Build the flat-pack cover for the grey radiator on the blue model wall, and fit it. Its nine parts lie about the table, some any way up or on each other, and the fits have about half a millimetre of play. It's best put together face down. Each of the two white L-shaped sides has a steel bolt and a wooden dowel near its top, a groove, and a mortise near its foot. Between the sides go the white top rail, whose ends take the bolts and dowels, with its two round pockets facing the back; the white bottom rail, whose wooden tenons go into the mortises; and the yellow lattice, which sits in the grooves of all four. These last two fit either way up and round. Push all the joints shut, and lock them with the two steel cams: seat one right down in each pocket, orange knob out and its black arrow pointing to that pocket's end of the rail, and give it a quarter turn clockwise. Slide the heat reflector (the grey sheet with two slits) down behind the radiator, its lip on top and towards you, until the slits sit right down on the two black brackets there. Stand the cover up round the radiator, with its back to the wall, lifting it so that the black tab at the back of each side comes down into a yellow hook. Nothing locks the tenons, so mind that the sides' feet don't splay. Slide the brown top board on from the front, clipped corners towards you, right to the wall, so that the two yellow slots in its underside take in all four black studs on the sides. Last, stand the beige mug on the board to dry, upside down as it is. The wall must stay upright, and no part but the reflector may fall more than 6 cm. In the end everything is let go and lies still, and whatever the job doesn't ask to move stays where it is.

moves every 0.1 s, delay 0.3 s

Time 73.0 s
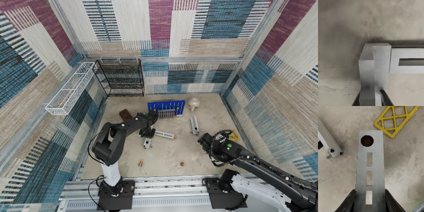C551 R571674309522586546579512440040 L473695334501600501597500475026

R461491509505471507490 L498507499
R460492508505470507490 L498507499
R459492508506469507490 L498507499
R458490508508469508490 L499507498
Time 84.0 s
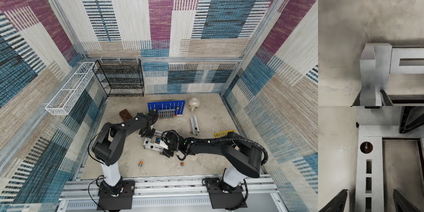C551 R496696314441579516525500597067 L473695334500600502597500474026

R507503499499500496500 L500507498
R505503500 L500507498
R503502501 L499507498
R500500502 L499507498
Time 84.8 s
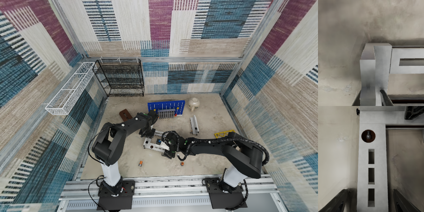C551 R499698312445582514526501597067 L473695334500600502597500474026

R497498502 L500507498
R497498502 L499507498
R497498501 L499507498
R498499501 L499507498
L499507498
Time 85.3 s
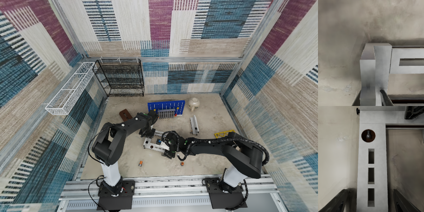C551 R499698312445582514526501597067 L473695334500600502597500474026

L499507498
R500489500 L499507498
R500478500 L499507498
R505466502499504500500 L499507498
R511459503499507500500 L500507498
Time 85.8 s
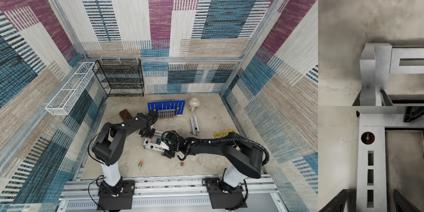C551 R499697313445582514526500597067 L473695334500600502597500474026

R521470503497513497500 L500507498
R529484503495518495500 L499507498
R535496504493522493505 L499507498
R538499505492524493505 L499507498
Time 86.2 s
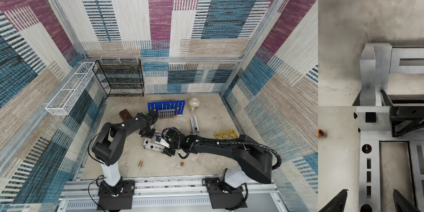C551 R499684314443580518529499596067 L473695334500600502597500474026

R541499505492527493500 L499507498
R543499505493528494500 L499507498
R543501504493528494500 L499507498
R544503503493528494500 L500507498
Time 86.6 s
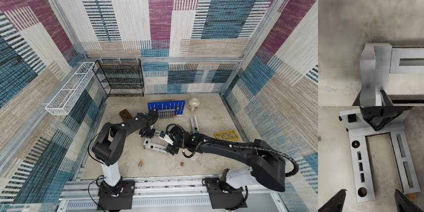C551 R506681316449583524545501589072 L473695334500600502597500474026

R543505502493527493505 L500507498
R542505501493526493505 L499507498
R543505502494527494505 L499507498
R544504503494528494500 L499507498
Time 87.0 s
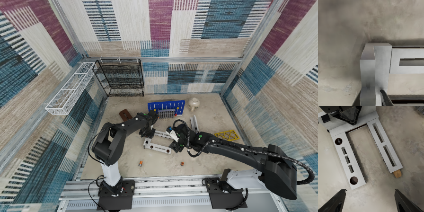C551 R516677319458585532565503576073 L473695334500600502597500474026

R545504503495529495500 L499507498
R545506503495529495500 L499507498
R542507502496527495500 L499507498
R541509501496526495500 L499507498
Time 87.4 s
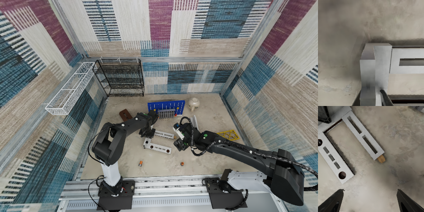C551 R527675321471588538583504555079 L473695334500600502597500474026

R541510501496526495506 L499507498
R543511501497527495506 L499507498
R545510501497528494505 L499507498
R546510501497529494500 L499507498
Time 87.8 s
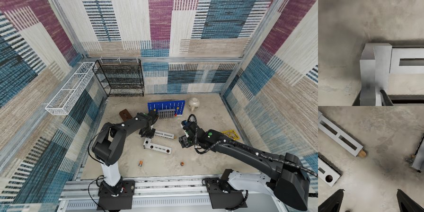C551 R536674323480589542593504536080 L473695334500600502597500474026

R545509501498528494500 L500507498
R543509501499527495500 L499507498
R541508500499526495500 L499507498
R541508499499525495500 L499507498
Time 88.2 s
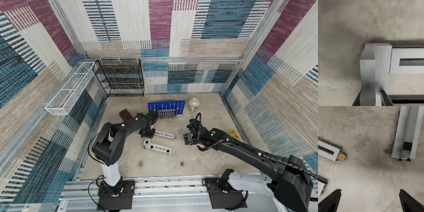C551 R546675325494590544599502511086 L473695334500600502597500474026

R543508499499526494505 L500507498
R545508499500527494505 L499507498
R545508499500527493500 L499507498
R545508499500527493500 L499507498
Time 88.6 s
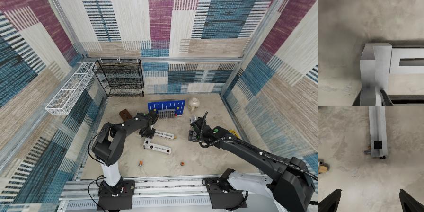C551 R556675327505590544599501487087 L473695334500600502597500474026

R542509498500526493500 L499507498
R540509498500524493500 L499507498
R540511498500524493500 L499507498
R541511498500525492500 L499507498
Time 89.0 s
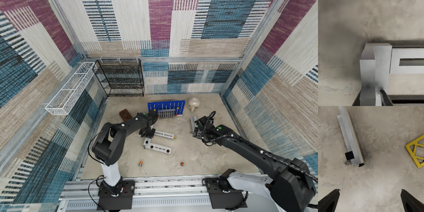C551 R567675330518589543593499463090 L473695334500600502597500474026

R543513498501526492500 L499507498
R543514498501526492500 L499507498
R542513499502525492500 L500507498
R539514499502523492500 L500507498
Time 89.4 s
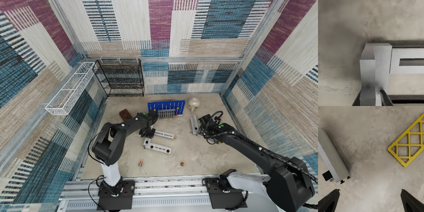C551 R577676331529587539582498443090 L473695334500600502597500474026

R537515499502522492500 L499507498
R537515499503522492500 L499507498
R539516499503523491500 L499507498
R541517498504524491500 L499507498
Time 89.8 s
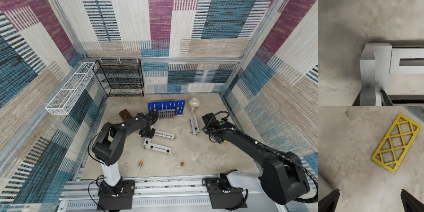C551 R588678333541585533566497425090 L473695334500600502597500474026

R540517498504524490500 L499507498
R536515497503521491500 L499507498
R528512496502517492500 L499507498
R524509496502514492500 L499507498
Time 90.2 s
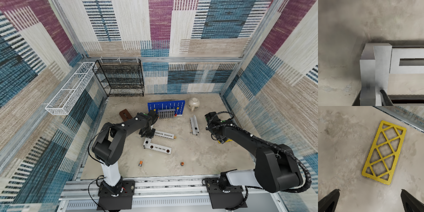C551 R598682335551582527549499413090 L473695334500600502597500474026

R522507496502512492500 L499507498
R521506496501511492500 L499507498
R519505496501510493500 L499507498
R517505496500509493500 L500507498
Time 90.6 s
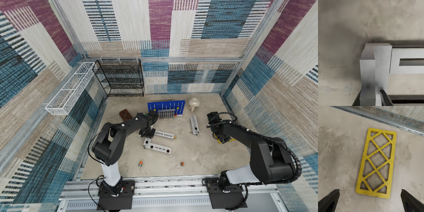C551 R604685336557579521535500406090 L473695334500600502597500474026

R517504496500509494500 L500507498
R517504496500509494500 L499507498
R516503496500508494500 L499507498
R512502496500506494500 L499507498
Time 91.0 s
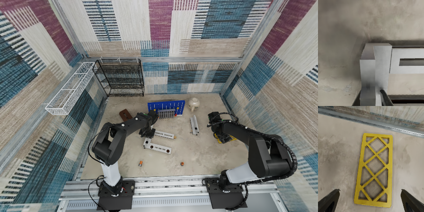C551 R608687336561577518527502404090 L473695334500600502597500474026

R510502495499504494500 L499507498
R508501495498504494500 L499507498
R508502494498503495500 L499507498
R508502493497503495500 L499507498
